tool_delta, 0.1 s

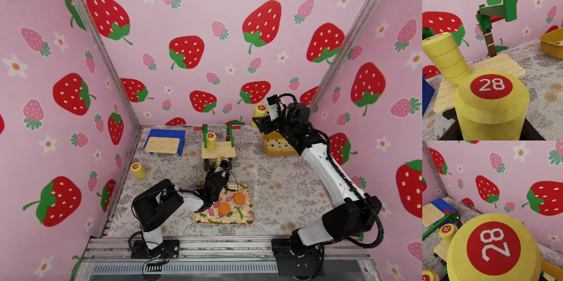R 213 519 566, -51 32 80, 84 -2 54, 56. L 43 758 460, 22 21 95, 93 24 -27, 56. Camera 893, 0 77 64, 100 0 0

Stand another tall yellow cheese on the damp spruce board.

R500500500500500500489 L538500505504517481486
